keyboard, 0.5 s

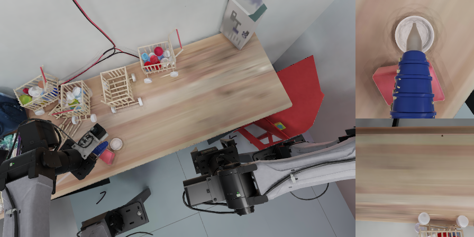R 95 612 48, -10 85 52, -95 7 -29, 75. L -265 646 23, 15 98 15, 78 -2 -63, 25. Camera 760, 0 98 21, 100 0 0

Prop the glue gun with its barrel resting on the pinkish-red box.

L> x11
